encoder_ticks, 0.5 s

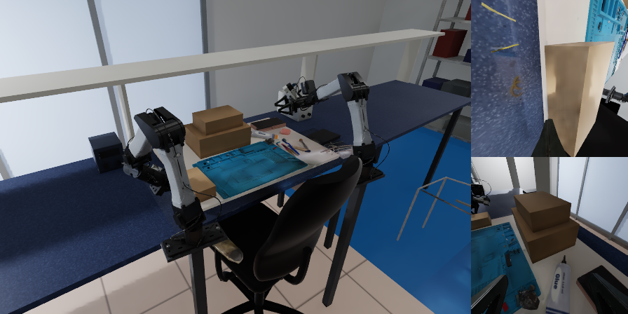R joints -4 118 82 3 -67 -30, 506 -285 184, 40 89 -21, 91 -41 -1, 91. L joints 20 104 54 -52 44 20, 270 372 39, 9 -70 -71, 4 -71 71, 0. Camera -668 604 745, 76 -41 -51, -47 -88 0
1999,3388,2979,2085,1290,1707,91,2270,3234,2659,1459,2547,2275,0

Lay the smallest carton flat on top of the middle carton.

1999,3388,2979,2085,1290,1707,92,2267,3251,2646,1462,2542,2270,0
